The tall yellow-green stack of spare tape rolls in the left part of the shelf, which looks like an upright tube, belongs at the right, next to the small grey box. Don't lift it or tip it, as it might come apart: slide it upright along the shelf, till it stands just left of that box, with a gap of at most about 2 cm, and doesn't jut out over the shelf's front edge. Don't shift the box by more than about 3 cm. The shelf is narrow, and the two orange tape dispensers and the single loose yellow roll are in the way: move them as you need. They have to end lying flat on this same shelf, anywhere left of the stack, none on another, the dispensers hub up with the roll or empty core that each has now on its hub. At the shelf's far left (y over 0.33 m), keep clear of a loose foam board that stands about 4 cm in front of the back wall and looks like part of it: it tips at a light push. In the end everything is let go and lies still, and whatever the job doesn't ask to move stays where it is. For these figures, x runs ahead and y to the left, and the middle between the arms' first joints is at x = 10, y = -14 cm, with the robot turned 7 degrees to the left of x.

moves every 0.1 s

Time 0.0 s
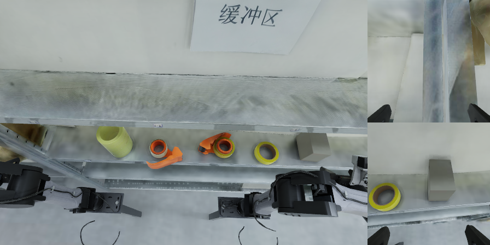C562 R637669296514556582599494487092 L344664306505555583400505503092

R483506502496499502500 L499502504502506516500
R466511505493498504500 L499504507503512533500
R442516509490496505500 L506510512504519548495
R427514513489496504500 L512508515505523558495
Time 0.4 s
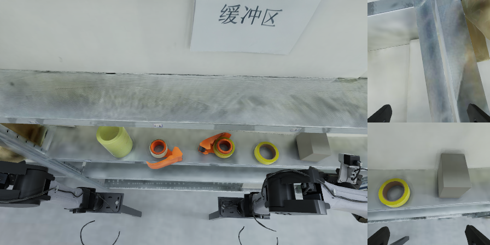C562 R626673299509561579600497491092 L348670307501554584402482513089

R421515514489496504493 L517509519504526565493
R420518514489498504493 L518511521503528568495
R431517513490501503493 L519513522501530569493
R441516512491503501500 L518513522500530570500
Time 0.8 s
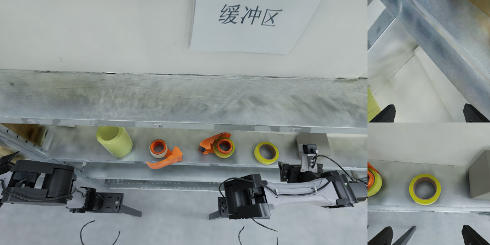C562 R600678306503569572600496499084 L360681311495551586432435534081

R453512512494506500495 L518514523498531570494
R459511512495508501500 L519514523496532570500
R467508511497510501500 L518516524493533570493
R474505510498512501500 L517519524491534570495
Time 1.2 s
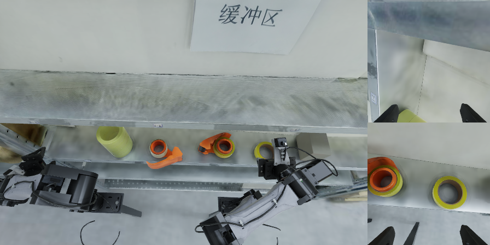C562 R582681310501572569600494505080 L371693316494550586491413549073

R482503510500514501500 L518521526490535570493
R486502511501515501500 L518520529489537570500
R489499511502516501500 L522518535491540570493
R490497513504516500500 L524517540492543570500
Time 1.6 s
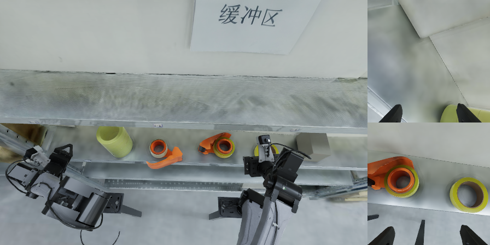C562 R570684313497575566600497508080 L382705323501555584559432544065

R488498515504517500494 L529520545495544563494
R486500518503516500494 L532521548497543556500
R478494521506516501495 L527517546500536543500
R472490525508516503500 L521514544502528533500
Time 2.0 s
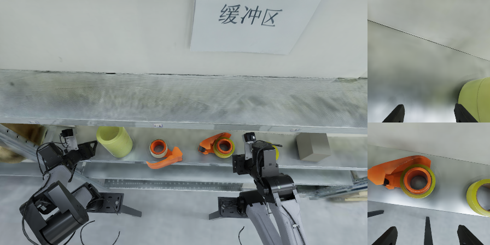C562 R558686314494578562599498512073 L396716334517563575594466506060

R455486527509514505500 L508506535505516522500
R443483528511513508500 L500498531507509514500
R429483528510512509494 L496491521507504508500
R419484527510511511494 L497488514506502504500
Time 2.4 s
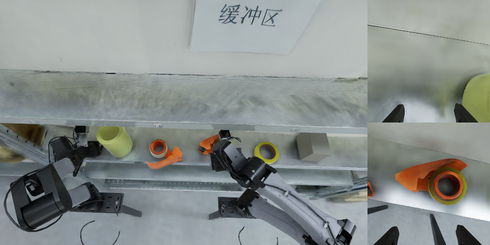C562 R537689317494581558599497515069 L399721337521567571596473497060

R415488525509511511493 L496485512507501503500
R414491523508510510495 L496485512507501503500
R414493521508510509493 L496485512507501504500
R413495521507509508500 L496485512507501504500
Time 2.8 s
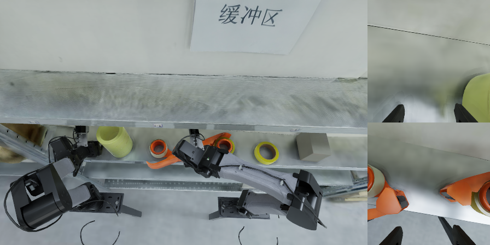C562 R509694321495583556599497514060 L399721337521567571596473497060

R419501519506509504494 L496485512507502504500
R425505517504509501500 L496485511507501504500
R430507516504509500494 L496487509506501503500
R434508515504508499500 L498492506504501502500
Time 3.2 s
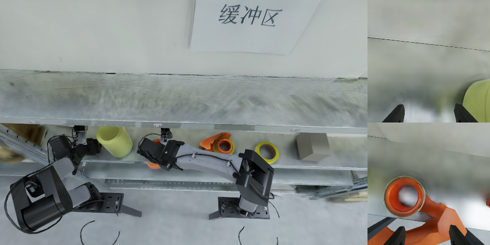C562 R482698326495583555599499510053 L398719340520564574597476495060

R446508515504507498500 L500496503
R454507515504506499500
R470505516504506499500
R479504516505505500500
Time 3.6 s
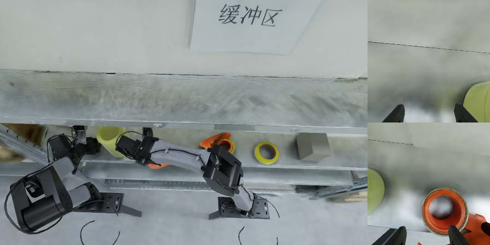C562 R465703330495584555600501507052 L398718341520563575597477494060

R492500511504503499500
R499496509504502499500
R502493507504502500500
R501493507504502500500
R501493506504501500500
R501493506504501500500
R501493506504501500500
R502493506504501499500
R502494506504501499500
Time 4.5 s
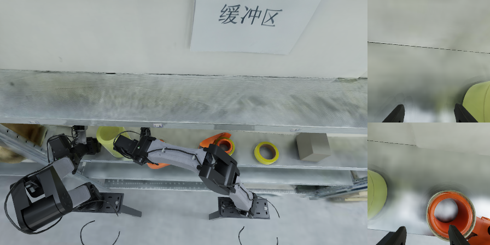C562 R463704331495583555600501507052 L398718341520563575597476494060

R501494505504501500500
R500494504503501500500
R500495503
R499496502
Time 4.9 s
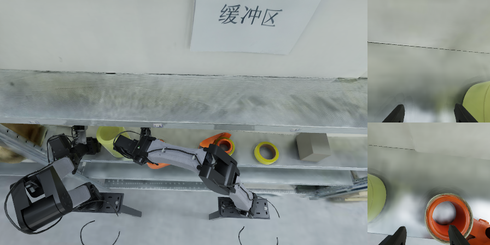C562 R464703332497582557600500506052 L398718341520563575597476494060

R499497501
R499498500
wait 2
R497518503498499502500
R494536507496498503500
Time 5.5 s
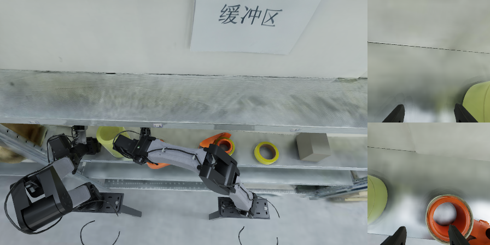C562 R463703333496581558600501506052 L398718341520563575597476494060

R498546508495498502500
R501551507495498500500
R501548503495498498500
R499542500495497498500
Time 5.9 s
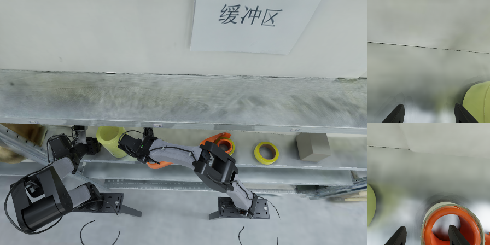C562 R464711336496582557600501505052 L398718341520563575597476494060

R500537499495497499500
R503536499495498498500
R504526498496499498500
R503516496497500498500
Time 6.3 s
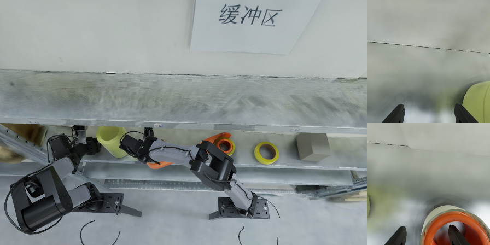C562 R464715337496582557600501505052 L398718341520563575597476494060

R503513495497499498500
R503513495497499498500
R503513495497499498500
R503513495497499498500
R503514495497499498485
R503513495497499498485
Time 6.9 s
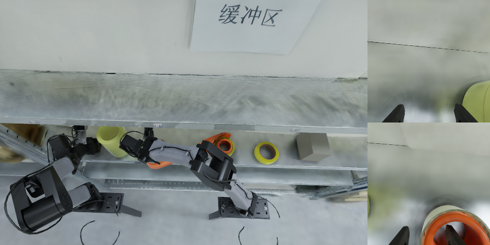C562 R464715337496582557600501505042 L398718341520563575597476494060

R503513495497499498492
R502511496
R501508497
R499504498
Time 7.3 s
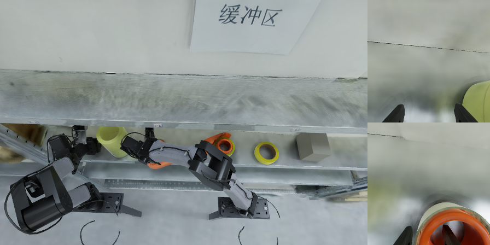C562 R466718336498584555600499505038 L398718341520563575597476494060

R498501499500500501463
R498500500500500501463
R500502501500500500478
R501503501500501500480
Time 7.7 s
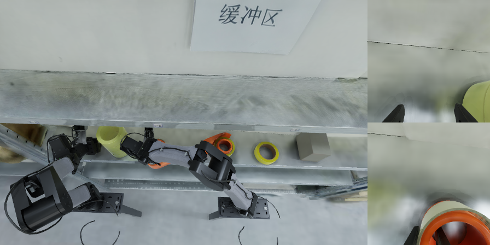C562 R465718336496583555600500506021 L398718341520563575597476494060

R505489500499501499480
R508475498499501497481
R506466499499500498490
R504459500500501500490
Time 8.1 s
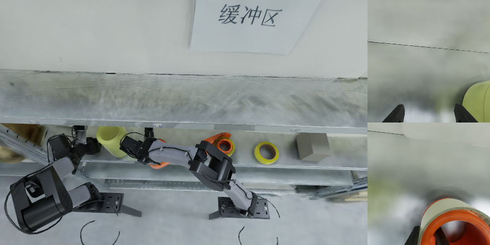C562 R466717335498585553600498506019 L398718341520563575597476494060

R499466503
R496474505503501504483
R497476505503501504483
R497477505503501504484
R497477505503501504490
R497477505503501504490
R497477505503501504490
R497477505503501503490
R497477505503501504490
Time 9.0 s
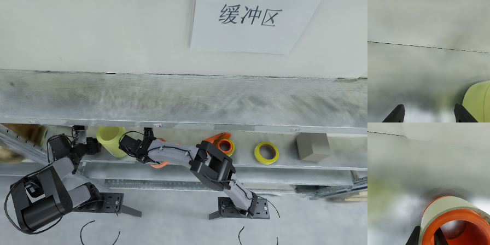C562 R465715335498585553600498506017 L398718341520563575597476494060

R497478504503501503490
R500481503503501502490
R501486503
R502493502
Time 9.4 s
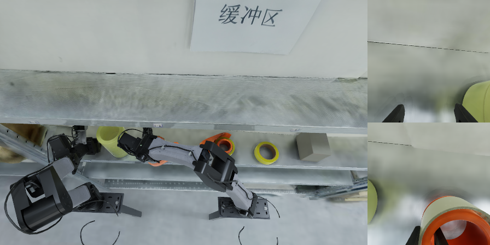C562 R464710335496584554600501506017 L398718341520563575597476494060

R503498502
R502501502
R501501502
hold
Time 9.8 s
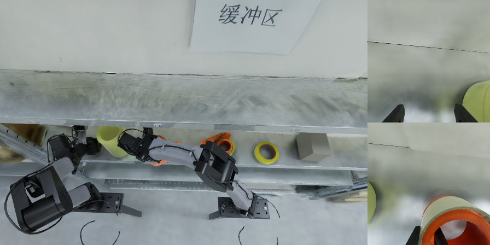C562 R465710336497583555600500506017 L398718341520563575597476494060

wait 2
R500502500
R500502500
R500502500
R500502500
R500502500
R497498487500493504490 L502499501501497501500
R494494474501487507490 L504498503502494501500
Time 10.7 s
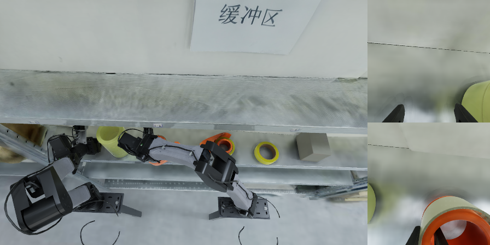C562 R466710335497583556600500506017 L399717341520563575597477493060

R503494452500480507490 L507499503502493501500
R504493436500474507490 L506503501501491500500
R507496423499471506490 L508504502500490500500
R511501420499470504490 L510502504501488500500
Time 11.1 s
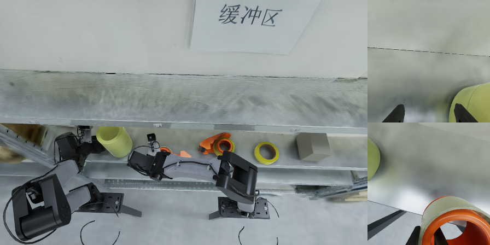C562 R472708317484582555597501526017 L404716342519562576597478494060

R515505420498471502490 L518500506502487500500
R519507421498471501490 L525500507503488499500
R520507422497473502490 L532502509502489498500
R523508423497475502490 L533503511501488497500
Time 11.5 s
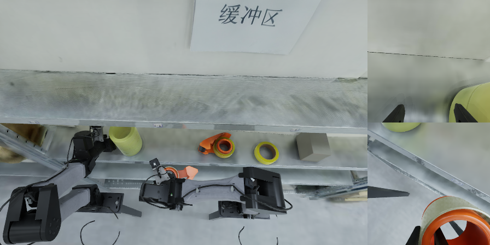C562 R479708292471582549586500551017 L418716344518562576597478494060

R527510426498476499490 L536500513502489497500
R533511428499477497490 L537497516503490497500
R533511431500478497490 L534493517504491498500
R535510434501478497490 L532490518505492497500
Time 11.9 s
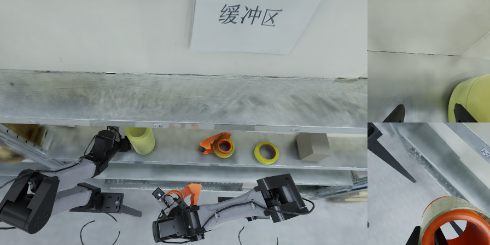C562 R485709267458583538569501573017 L434718344520565573597478493060

R532509439502480497490 L525490516506493497500
R530509443502481497490 L521493513505493497500
R524508455502484498490 L515493511505494498500
R520508465502487498490 L513493511504495498500
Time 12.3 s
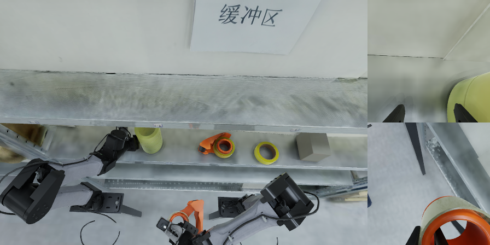C562 R491709246451582527550501586017 L442718345520565574597478493060

R511508480501492498490 L506496507503497499500
R505508489500495498490 L500500502501498499500
R502508495500497498490 L497501501
R502508496500498498490 L497501501
R503508496501498498490 L497501501501497500500
R504508496501497497490 L497501502501497500500
R503508497501498497490 L497501501
R503508496501498498490 L497501501
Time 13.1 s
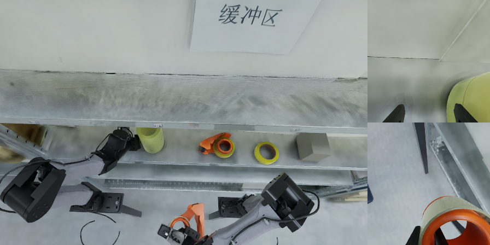C562 R492710243450582526547501588017 L443718345521564574597477492060

R503508496501498498490 L497501501
R503506497 L498501501
R502504499 L498502500
R501503500 L498503500
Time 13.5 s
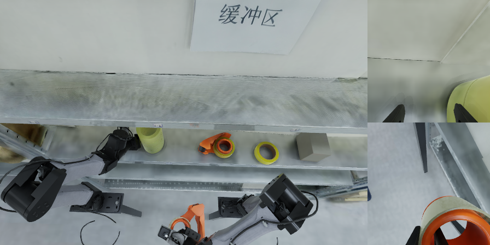C562 R493711242450583526546500589017 L443717346520563575597477494060

R501503500 L498503499
R501502500 L499502499
R501502500 L499501499
R501502500
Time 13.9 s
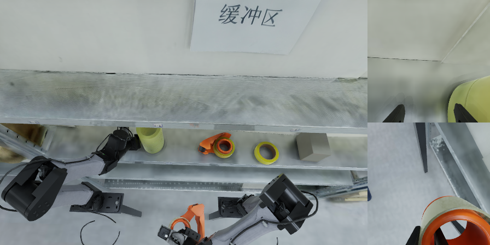C562 R492711242450583526546500589017 L443718346520563575597477494060

R501502500
R501502500
hold
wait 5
L490507487496503502500
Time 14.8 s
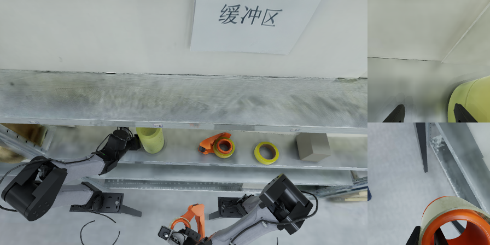C562 R493711242450583525546500589017 L443718345519563575597477494060

L480512474491505504500
L474510463490504504500
L475505459491502504500
L481501458493499504500
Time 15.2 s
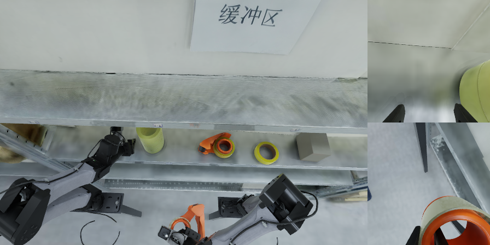C562 R493711242450583525546500589017 L435717337518566573598479495060

L483501457493496505500
L494491462497496504500
L502483467501495503500
L517482469502499503500
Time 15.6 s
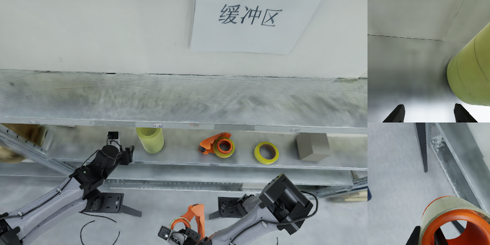C562 R493711242450583525546500589017 L438711326521563575597479490060

L528480471504501503500
L556471473506508499500
L576464475507512494500
L589470475504520497500
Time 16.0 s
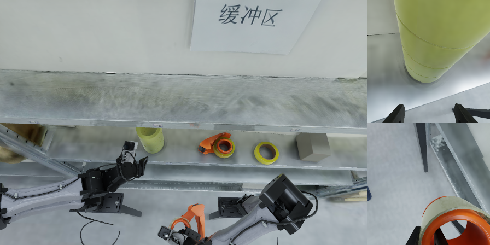C562 R493711242450583525546500589017 L457706313534562570594483469060

L597473476501525498500
L599475481500527500500
L600478484499530502500
L596481491499530504500
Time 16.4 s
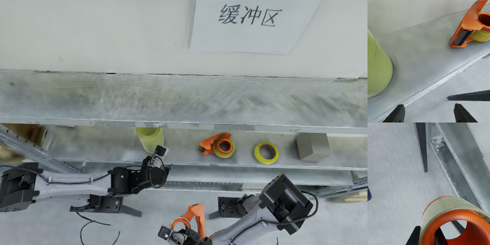C562 R493711242450583525546500589017 L484703308546566559584489447060

L592487496498531507500
L586494500497531511500
L581500502496532514500
L576505509496532514500
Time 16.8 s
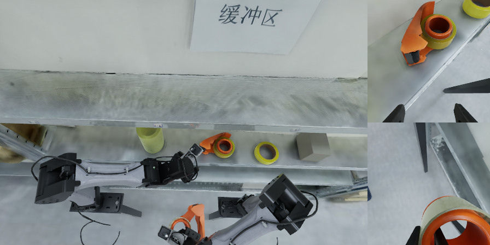C562 R493711242450583525546500589017 L512700308554572544567494426060

L572510513495532515500
L565515519495530513500
L559517523495528512500
L547519524495524511500
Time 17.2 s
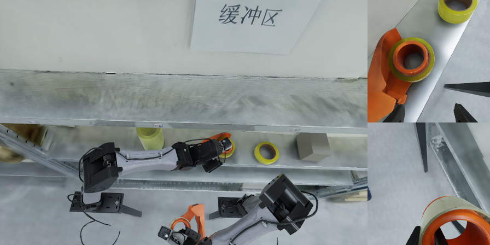C562 R493711242450583525546500589017 L536702317556577530548499412060

L539520523495520511500
L527519518495515510500
L519517514495511509500
L510515509496507507500
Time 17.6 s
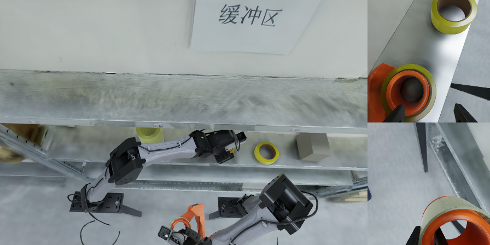C562 R493711242450583525546500589017 L547704325555581523538501408060

L507512507496505506500
L504506504497503502500
L505499504499501499500
L501500503
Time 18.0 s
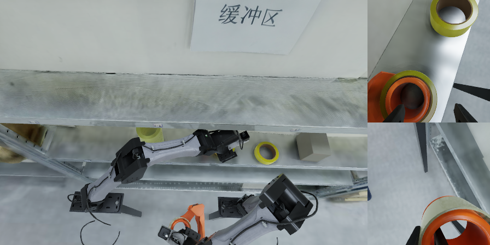C562 R493711242450583525546500589017 L550705326554581522537501407060

L501500503
L501500503
L501501503
L501501503
L501501503
L501500503
L501500503
L501500502
hold
L502500499
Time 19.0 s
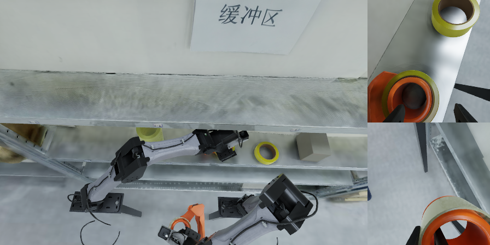C562 R493711242450583525546500589017 L549705327554581521537500407060

L502500499
L502500500
L502500500
hold
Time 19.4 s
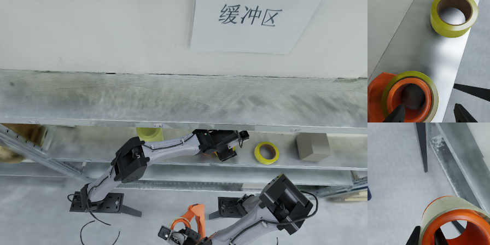C562 R493711242450583525546500589017 L550704327554581521536500407060

hold
hold
hold
hold
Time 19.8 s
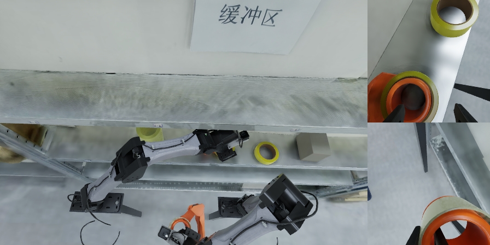C562 R493711242450583525546500589017 L550705327554581521536500407060

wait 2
L495514497497500507500
L489529494495499515500
L491536495494499517500
L489540494494499518500
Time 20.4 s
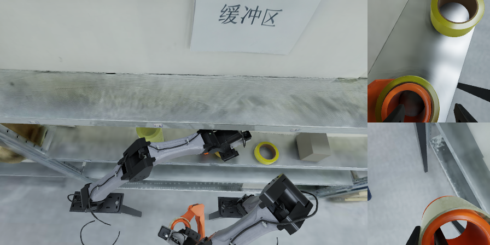C562 R493711242450583525546500589017 L552709327550584519536500407060

L491535495496499514500
L494528496498499510500
L498519499499499505500
L503513502501499501500
